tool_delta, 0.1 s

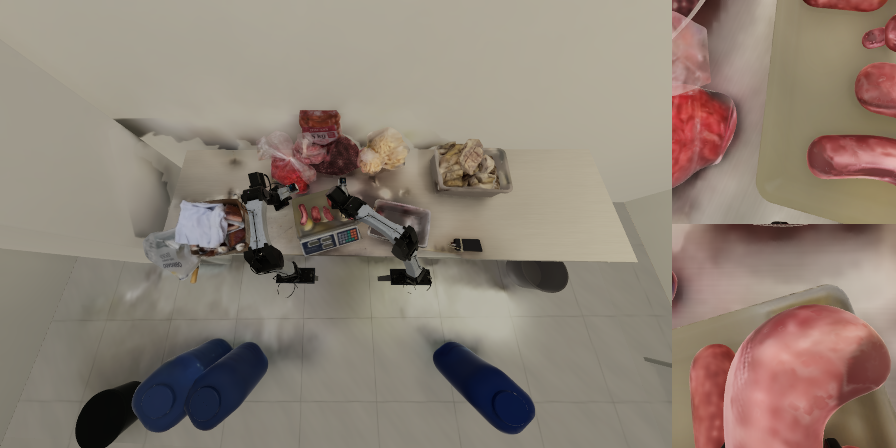R -8 906 414, -15 78 60, 99 15 6, 40. L -252 850 392, 43 82 37, 40 19 -90, 0. Camera 1085, -3 96 29, 100 3 0

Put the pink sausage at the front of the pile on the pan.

R495499509495500500495 L500500500500500500500
